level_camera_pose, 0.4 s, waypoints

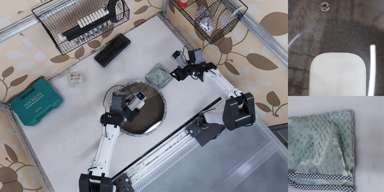R 179 934 431, -49 81 33, 70 14 70, 65. L -43 897 209, 43 82 37, 67 -1 -74, 38. Camera 1041, 0 96 29, 100 0 0
R545733358451581533570514570065 L489724302543582537567499426038

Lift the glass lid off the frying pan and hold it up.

R543735359451581533570514570064 L490721303544580541567501425000
